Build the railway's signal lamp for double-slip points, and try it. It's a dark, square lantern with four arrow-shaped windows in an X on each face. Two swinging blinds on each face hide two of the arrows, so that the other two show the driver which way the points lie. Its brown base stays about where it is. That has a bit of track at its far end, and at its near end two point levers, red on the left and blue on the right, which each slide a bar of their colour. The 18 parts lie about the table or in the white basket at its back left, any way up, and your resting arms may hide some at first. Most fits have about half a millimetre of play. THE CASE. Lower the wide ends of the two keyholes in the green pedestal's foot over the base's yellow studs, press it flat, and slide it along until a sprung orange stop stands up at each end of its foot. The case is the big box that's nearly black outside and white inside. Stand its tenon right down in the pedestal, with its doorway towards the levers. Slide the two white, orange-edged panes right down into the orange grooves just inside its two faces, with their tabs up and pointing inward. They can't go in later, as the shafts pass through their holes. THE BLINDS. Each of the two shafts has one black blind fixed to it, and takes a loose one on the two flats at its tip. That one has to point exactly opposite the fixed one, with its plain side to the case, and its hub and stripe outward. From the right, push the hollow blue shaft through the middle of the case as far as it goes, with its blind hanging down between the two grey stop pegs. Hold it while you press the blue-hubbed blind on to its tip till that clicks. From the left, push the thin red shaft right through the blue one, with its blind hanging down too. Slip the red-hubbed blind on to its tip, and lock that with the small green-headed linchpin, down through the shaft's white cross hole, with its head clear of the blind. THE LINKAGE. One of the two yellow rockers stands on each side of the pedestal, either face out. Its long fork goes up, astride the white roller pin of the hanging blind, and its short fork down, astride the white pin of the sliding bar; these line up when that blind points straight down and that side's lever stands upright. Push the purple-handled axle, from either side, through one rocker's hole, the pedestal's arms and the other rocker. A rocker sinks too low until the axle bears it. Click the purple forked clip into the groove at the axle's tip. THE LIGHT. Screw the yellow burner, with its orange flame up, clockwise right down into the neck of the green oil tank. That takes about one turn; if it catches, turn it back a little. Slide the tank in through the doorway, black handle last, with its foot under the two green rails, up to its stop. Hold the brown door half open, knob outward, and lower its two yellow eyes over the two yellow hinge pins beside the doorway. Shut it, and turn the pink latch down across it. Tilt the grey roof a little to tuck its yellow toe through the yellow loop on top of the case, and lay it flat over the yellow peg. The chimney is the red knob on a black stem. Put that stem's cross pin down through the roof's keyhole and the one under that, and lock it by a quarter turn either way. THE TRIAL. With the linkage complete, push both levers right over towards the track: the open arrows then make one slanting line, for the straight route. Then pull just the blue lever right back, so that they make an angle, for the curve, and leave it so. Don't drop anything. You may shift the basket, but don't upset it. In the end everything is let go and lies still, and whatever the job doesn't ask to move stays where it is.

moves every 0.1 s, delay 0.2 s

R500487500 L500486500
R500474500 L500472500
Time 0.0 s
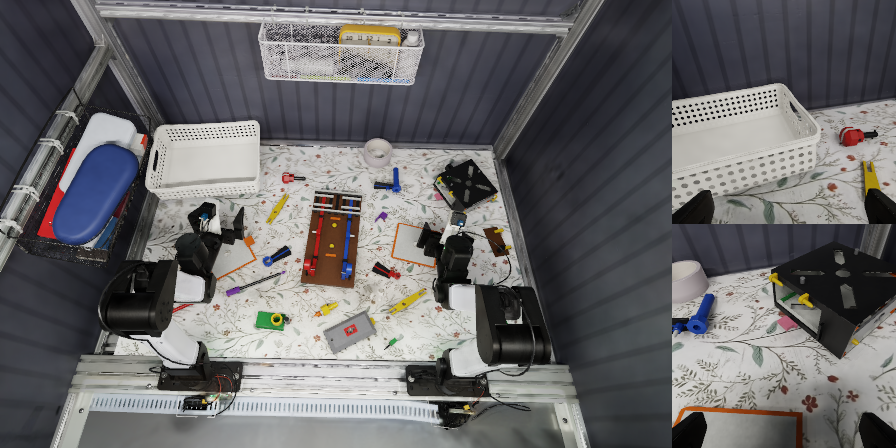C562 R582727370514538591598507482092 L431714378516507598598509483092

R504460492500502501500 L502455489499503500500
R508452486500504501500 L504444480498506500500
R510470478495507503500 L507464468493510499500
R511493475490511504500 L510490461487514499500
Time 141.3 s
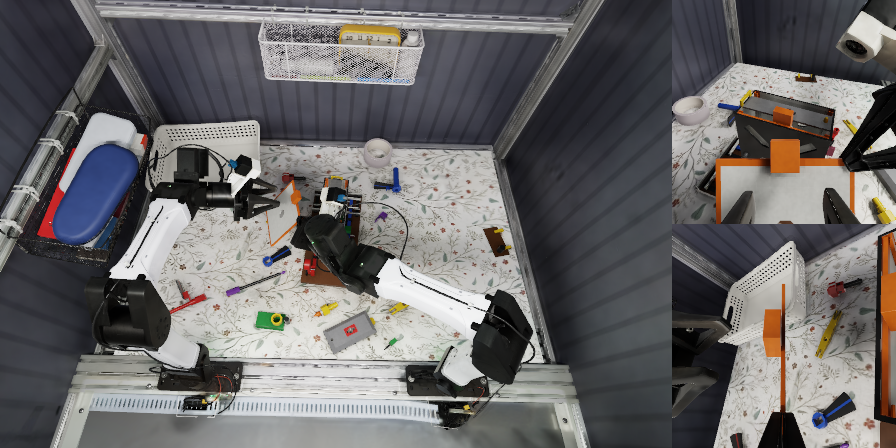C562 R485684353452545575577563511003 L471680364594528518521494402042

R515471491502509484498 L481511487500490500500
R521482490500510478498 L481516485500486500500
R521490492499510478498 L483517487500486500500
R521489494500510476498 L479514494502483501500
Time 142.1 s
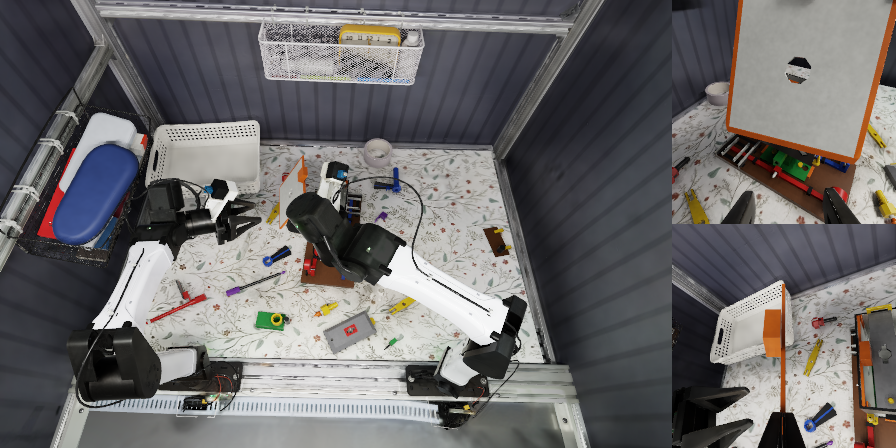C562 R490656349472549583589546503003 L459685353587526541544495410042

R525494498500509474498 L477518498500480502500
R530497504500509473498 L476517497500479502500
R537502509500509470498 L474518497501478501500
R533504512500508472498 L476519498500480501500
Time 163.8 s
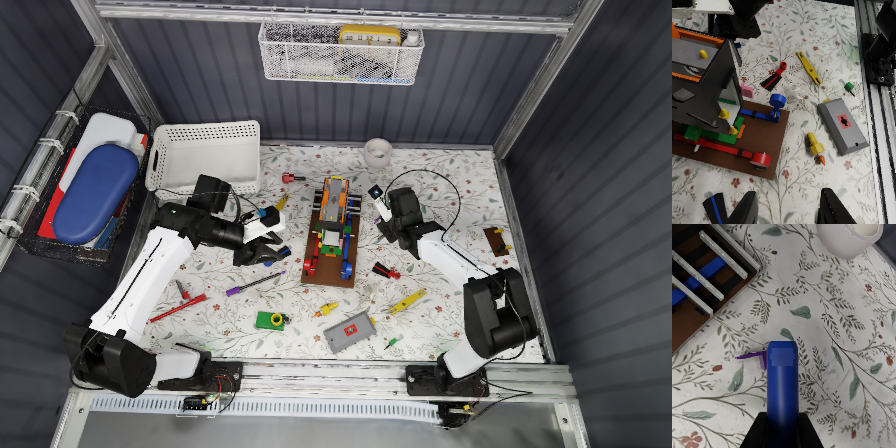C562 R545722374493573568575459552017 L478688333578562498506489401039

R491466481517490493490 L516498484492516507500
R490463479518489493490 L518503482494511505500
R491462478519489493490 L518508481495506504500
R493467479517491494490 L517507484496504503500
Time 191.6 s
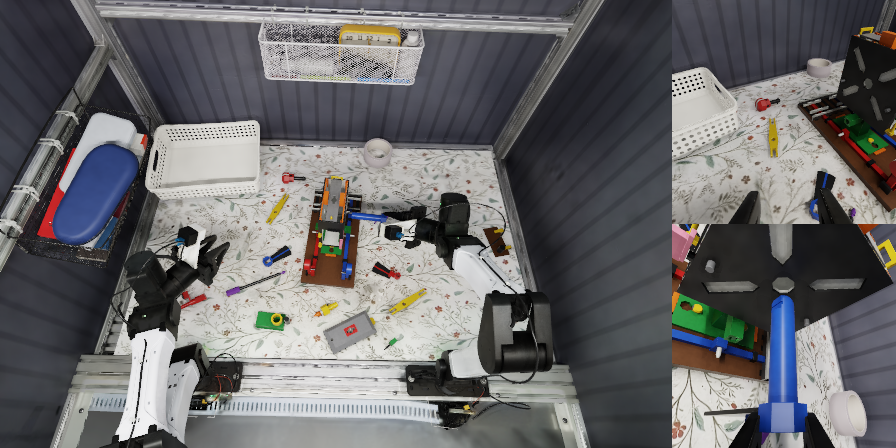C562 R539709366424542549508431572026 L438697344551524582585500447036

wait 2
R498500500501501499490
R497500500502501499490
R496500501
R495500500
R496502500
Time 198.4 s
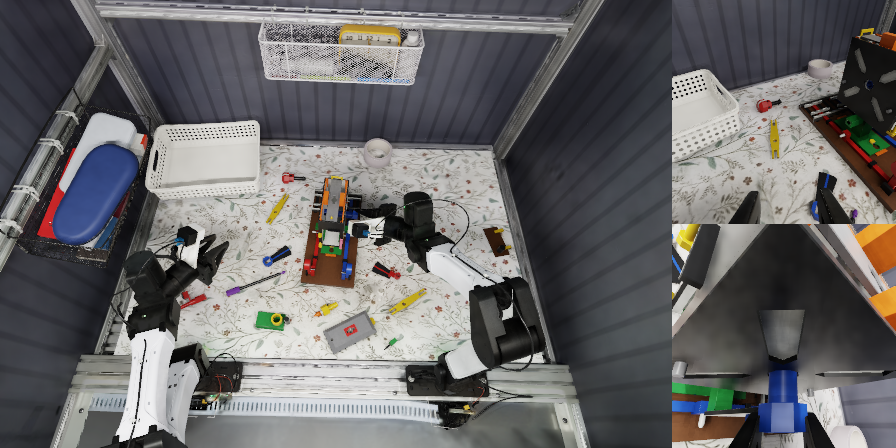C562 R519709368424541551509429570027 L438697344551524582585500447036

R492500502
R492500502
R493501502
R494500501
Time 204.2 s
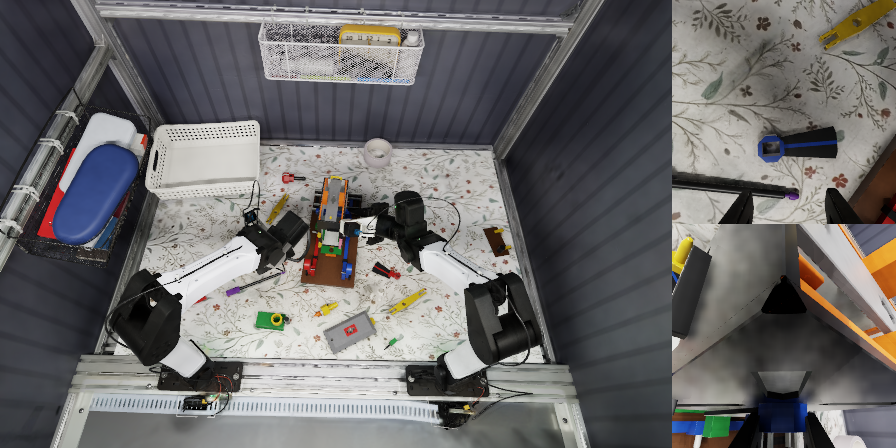C562 R515709369424541551508429570026 L463726347480590540584494555045

L492517491494497505500
L493517492494498506500
L494517493495498505500
L493516493495498505500
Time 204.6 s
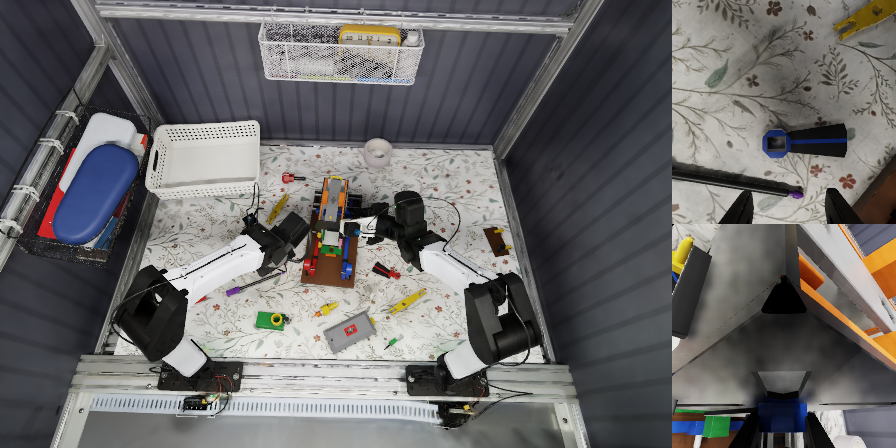C562 R515709369424541551508429570026 L463729347479591537583496556045

L493513493496499505500
L492510492496499505500
L491509492496499506500
L490509491496499506500
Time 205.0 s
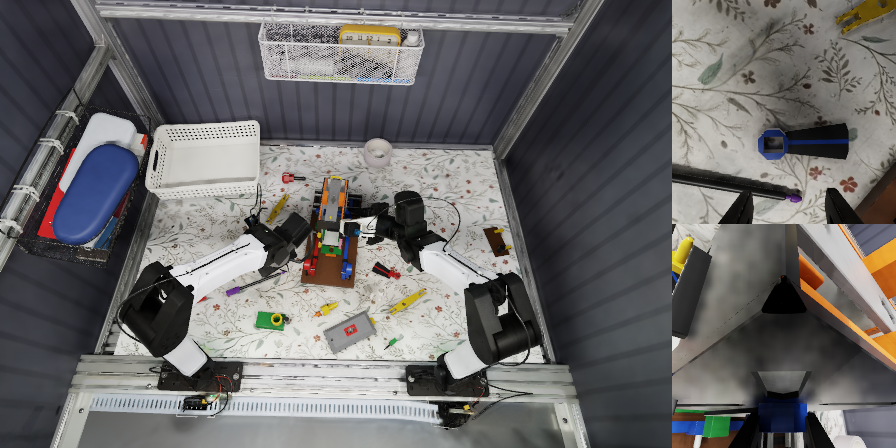C562 R515709369424541551508429570026 L464730347480591536582496557045

L490509491496499506500
L491508491497499506500
L491506492497499505500
L492504494498500504500
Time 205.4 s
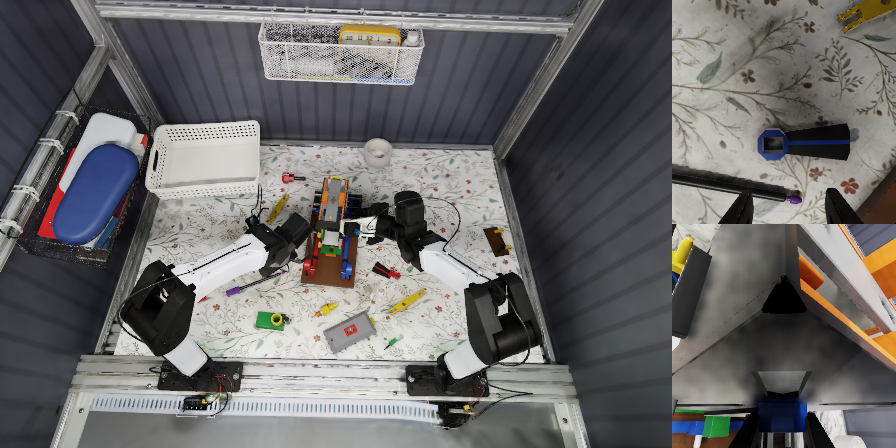C562 R515709369424541551508429570026 L463732346478591535582498557045

L495502497
L498500499
hold
hold
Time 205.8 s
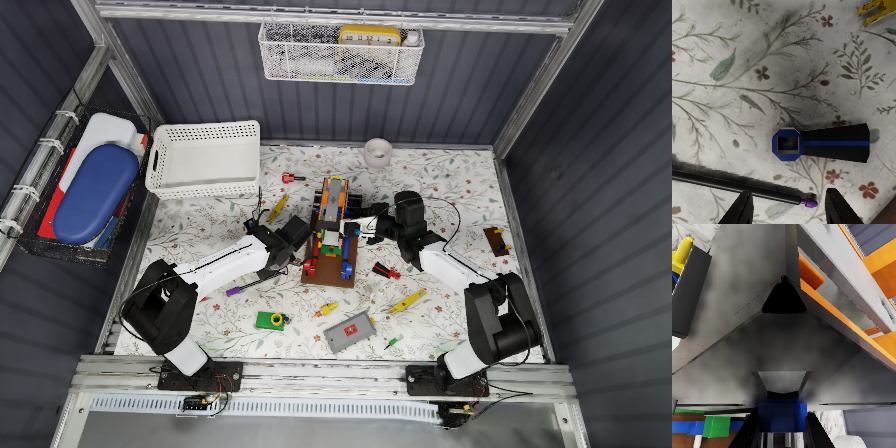C562 R515709369424541551508429570026 L461733345475591533582501558045

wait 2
L498508504
L497515508501500499500
L497516508
L497517510
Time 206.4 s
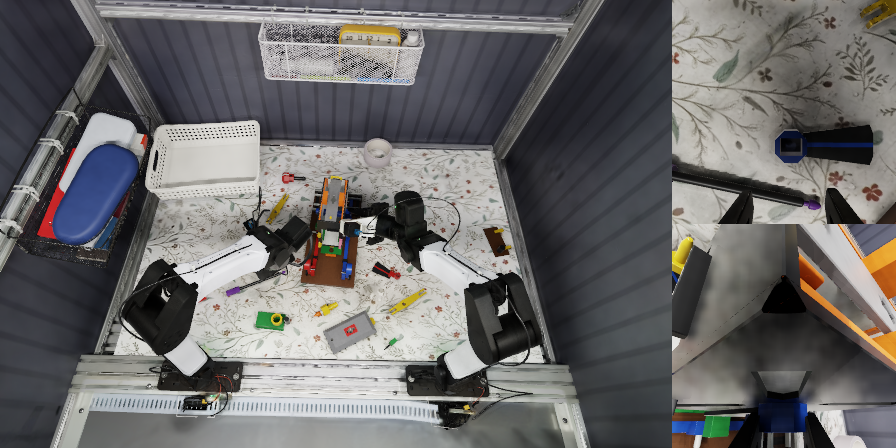C562 R515709369424541551508429570026 L460734345474591533582502558045

L499514511
L499513511
L500509509
L501508508
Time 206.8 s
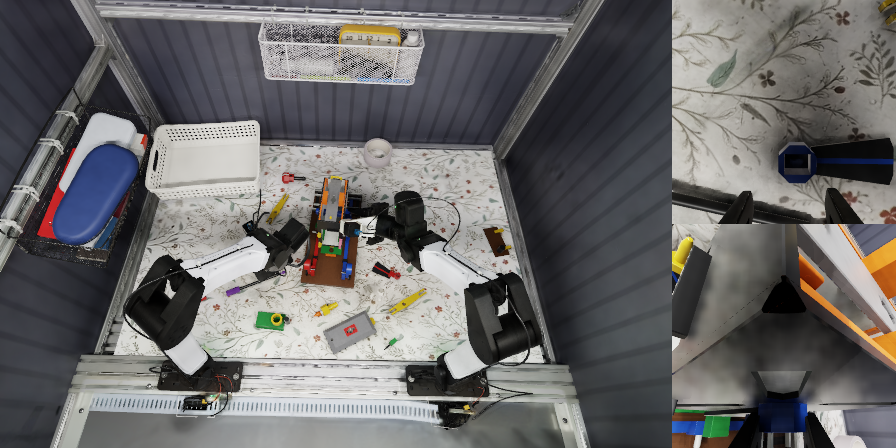C562 R515709369424541551508429570026 L459739346474591533581503558045

L501507507
L500509507
L499511506
L499511506
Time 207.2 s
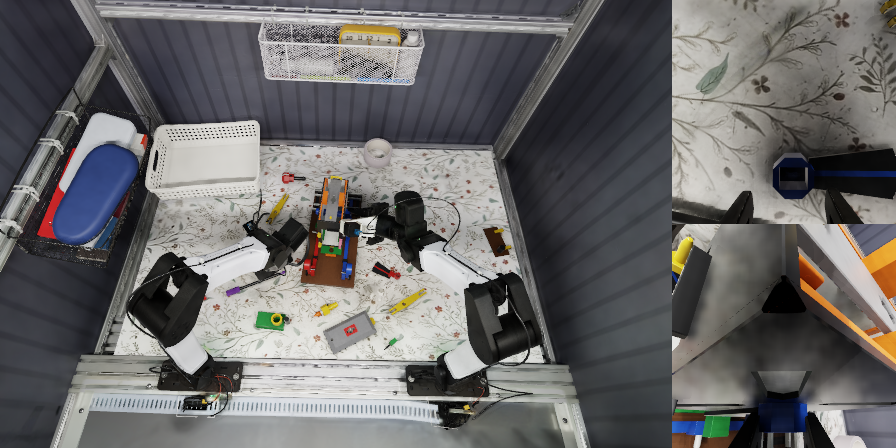C562 R515709369424541551508429570026 L459741348474591533582502558045

L500508505
L501504505
L502502505
L502502504
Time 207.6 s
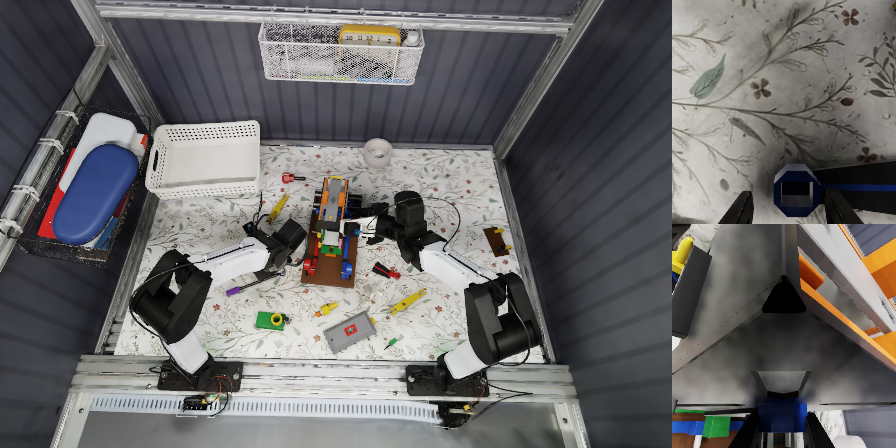C562 R515709369424541551508429570026 L458743348474591534582502558045

L502502503
L502502503
L502502502
L502501501
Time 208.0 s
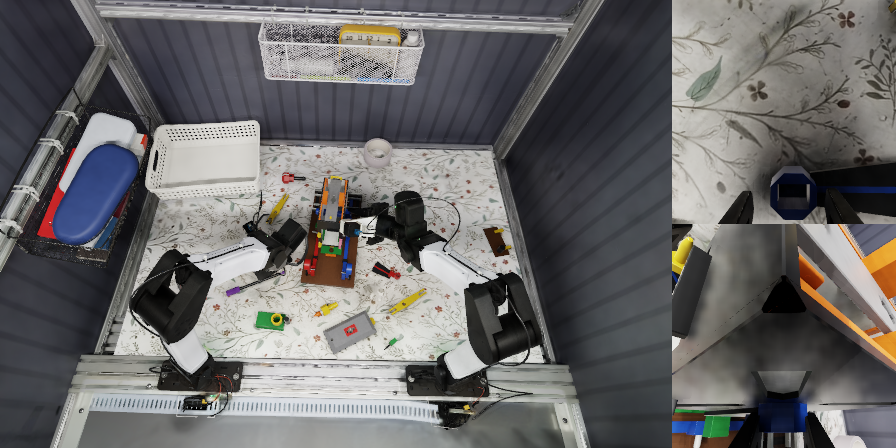C562 R515709369424541551508429570026 L458743349474590534582501558045

hold
hold
hold
hold
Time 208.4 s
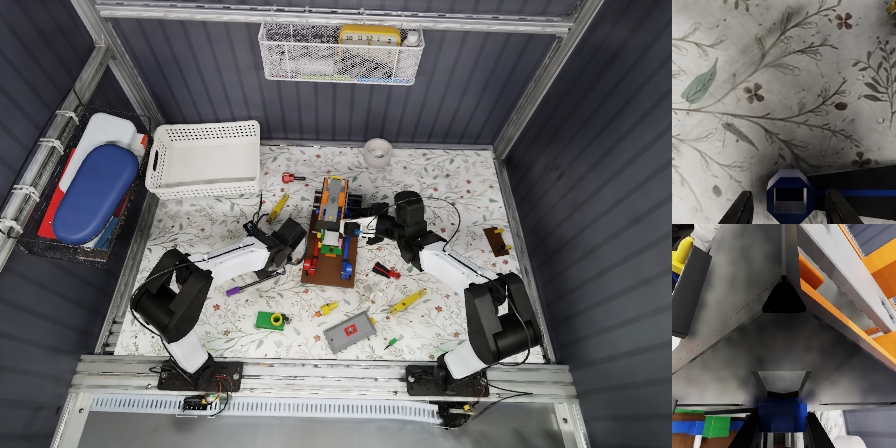C562 R515709369424541551508429570026 L458744349475591534582501558045

hold
L500500500500499500481
L500500500500499500481
L500500500500499500464
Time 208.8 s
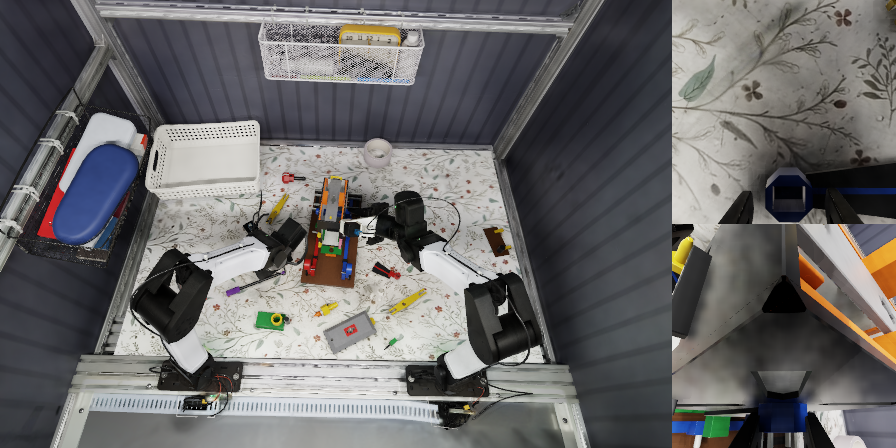C562 R515709369424541551508429570026 L458744349475591534582501558032

L500500500500500500474
L500500500500500500475
L500500500500500500475
L500500500500500500475
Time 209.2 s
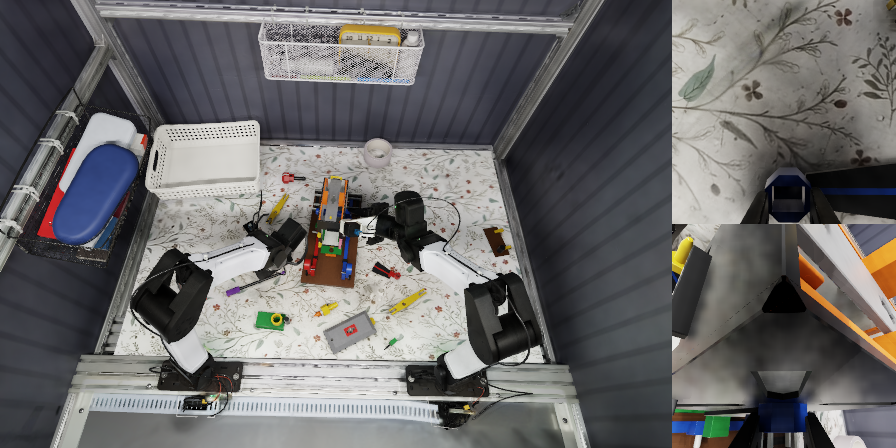C562 R515709369424541551508429570026 L458744349475591534582501558026

hold
L500500500
L500500500
L500500500
L501486502
L502473504
L506469509503502492490
L508470510505505485490
L509473510507508479490
L512476511508510476490
L517479512509512475490
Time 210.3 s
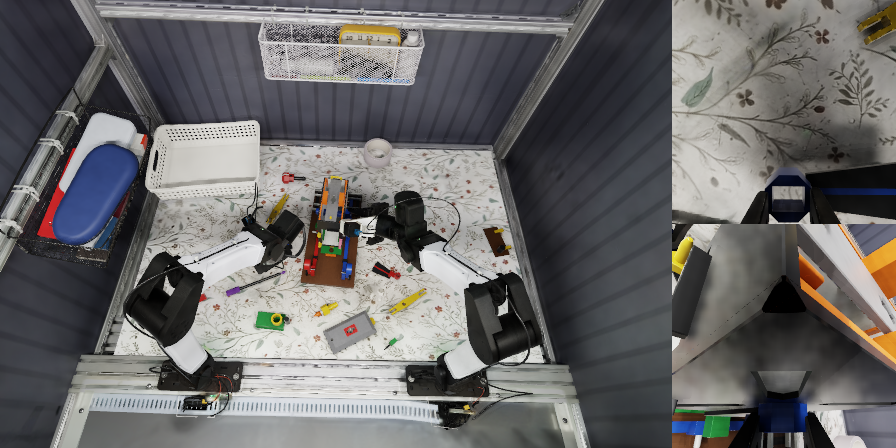C562 R515709369424541551508429570026 L459736352488592536582489556026

L520479514510513474490
L522477516511514473490
L523475517513514472490
L524473518513515471490
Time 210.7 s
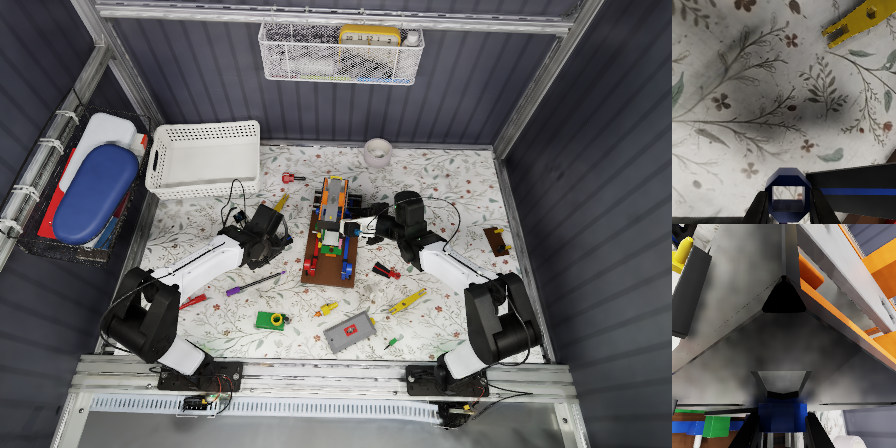C562 R515709369424541551508429570026 L461733354509592539581471550026

L525472518514515471490
L525469519515515471490
L525468518515515471490
L525466517516515471490
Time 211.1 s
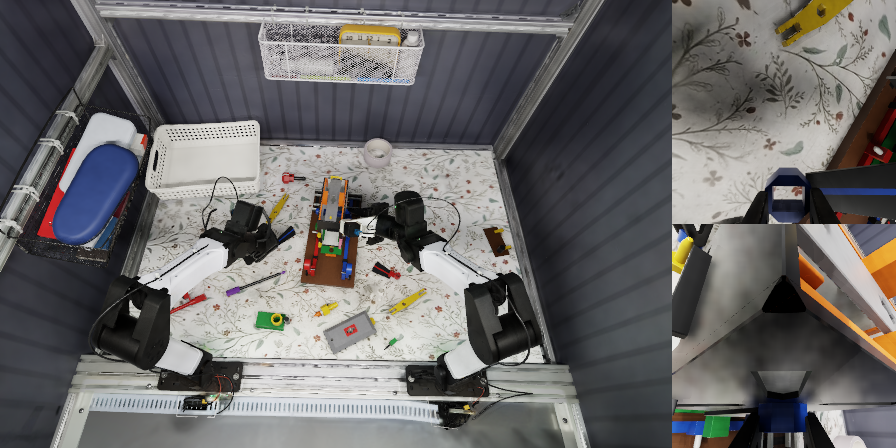C562 R515709369424541551508429570026 L465730358538583542574446541026

L525464517517515470490
L525465516517515470490
L524467515516515471490
L523468515516515471490
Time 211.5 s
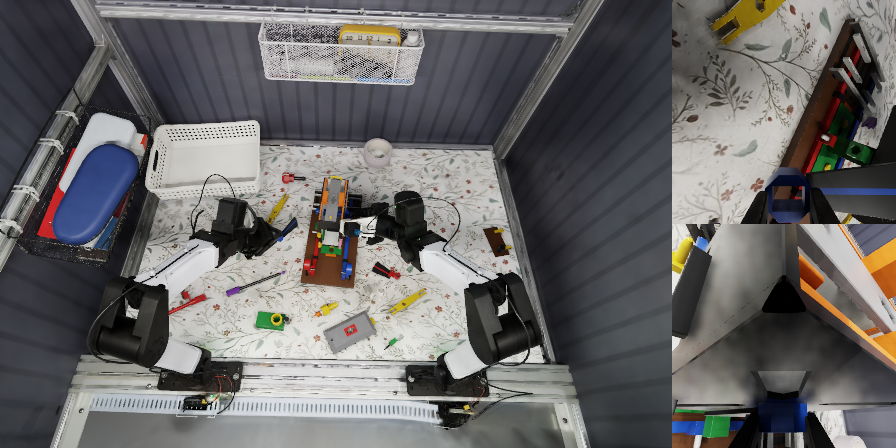C562 R515709369424541551508429570026 L468725362559568544561427531026

L522468514515514471490
L522466513515514470490
L521464512516514470490
L521463510516514470490
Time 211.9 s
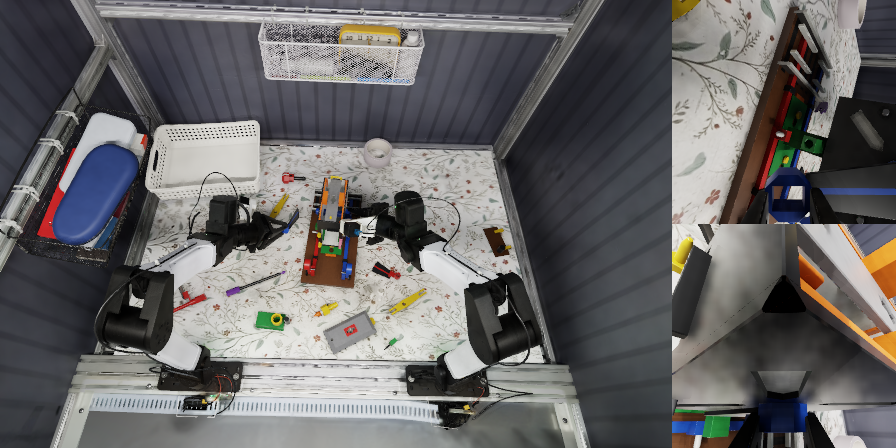C562 R515709369424541551508429570026 L473722367579545541540411520026

L519462509517514471490
L520460508517514471490
L521458507518514472490
L521461502516511479490
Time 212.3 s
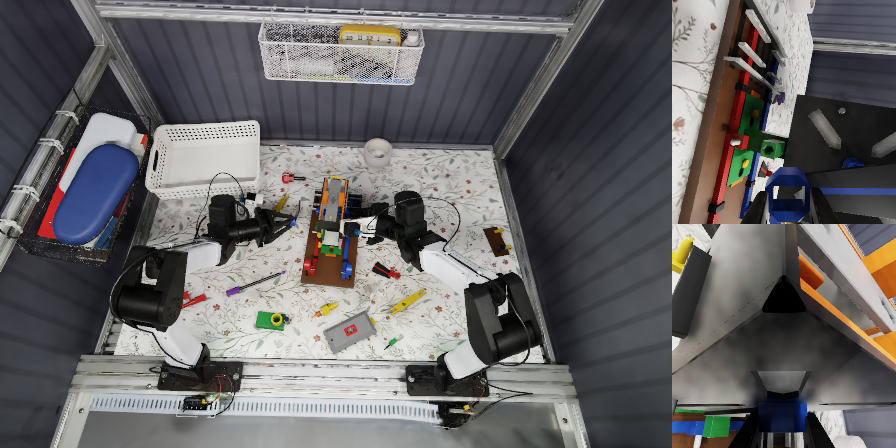C562 R515709369424541551508429570026 L478719370590523537519403514026

L520462498515508486490
L518462496515506492490
L517468496513505495490
L515475497510504497490
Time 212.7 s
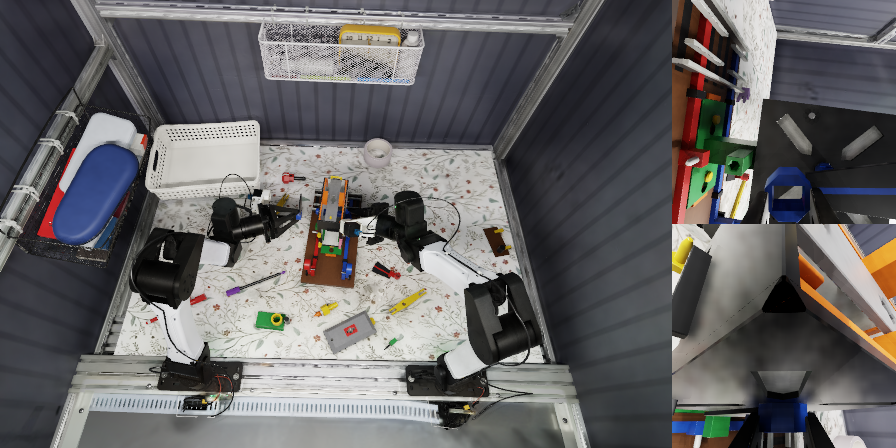C562 R515709369424541551508429570027 L483715372594506533503400509026

L514479499509503498490
L514480500509502498490
L511481501509501498490
L508482501508501498490
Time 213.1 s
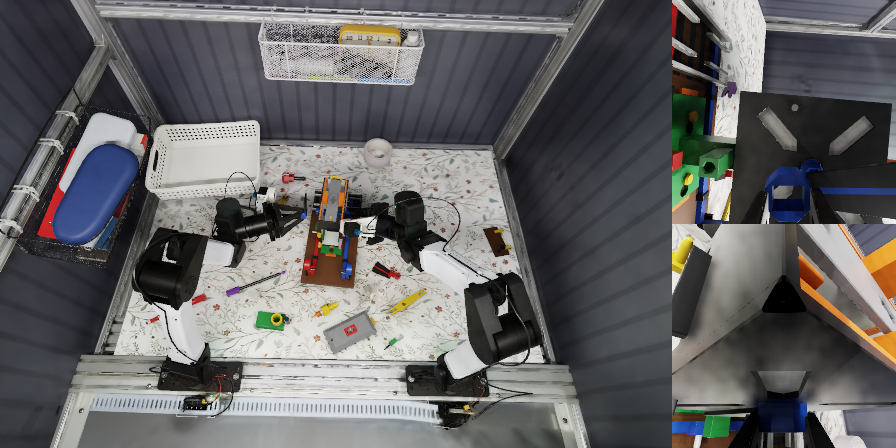C562 R515709369424541551508429570027 L486713371595505531503400507026

L505483501508501498490
L505483501508501498490
L505483501508501498490
L505483501509501498490
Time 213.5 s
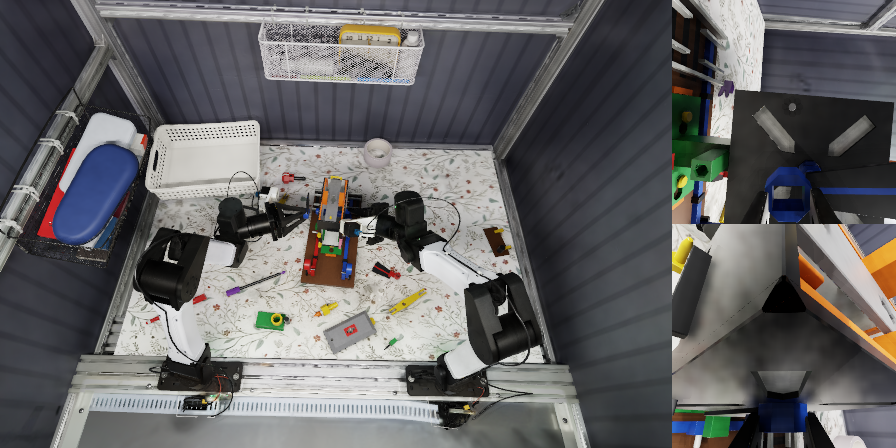C562 R515709369424541551508429570027 L486713371595505531502400508026

L504485501508501499490
L502490500506500499490
L501494500503500500490
L500497499
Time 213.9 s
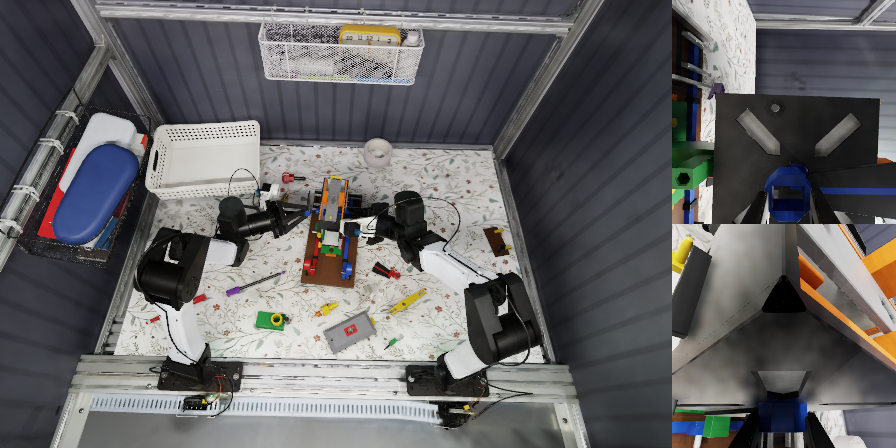C562 R515709369424541551508429570027 L487710372595501531501400501026

L500498499
hold
hold
hold
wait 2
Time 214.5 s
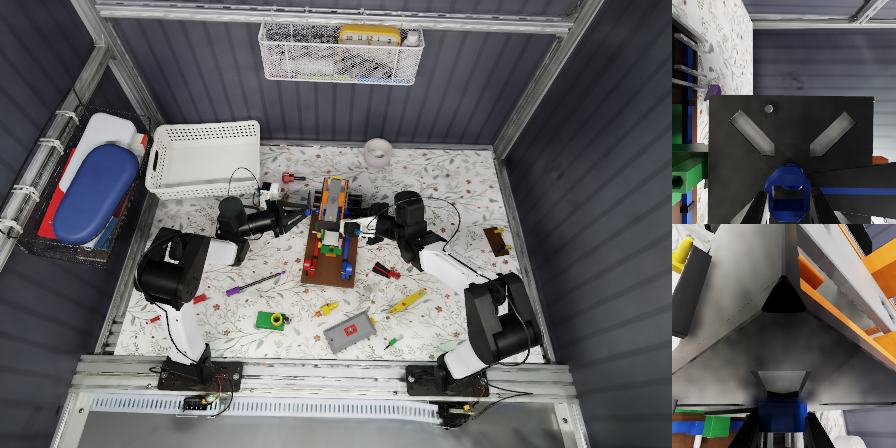C562 R515709369424541551508429570027 L488709372595501530501400500026

hold
hold
hold
hold
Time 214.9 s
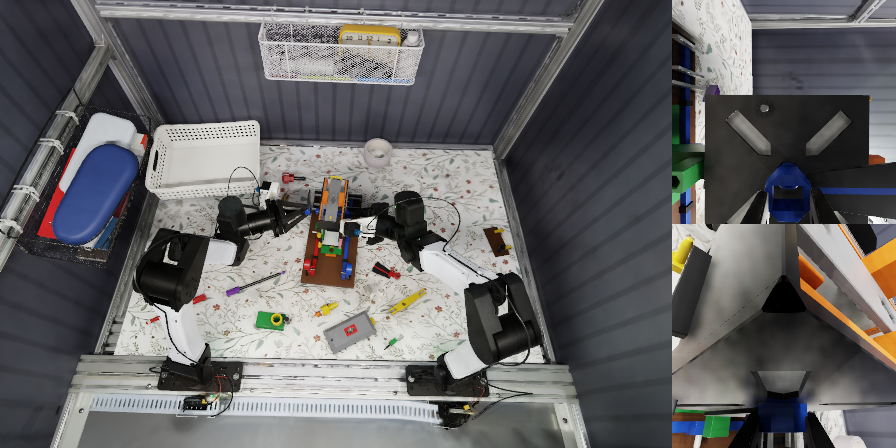C562 R515709369424541551508429570027 L487709372595501530501400500026

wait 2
L502499499
L504498498
L506498498
L506499498
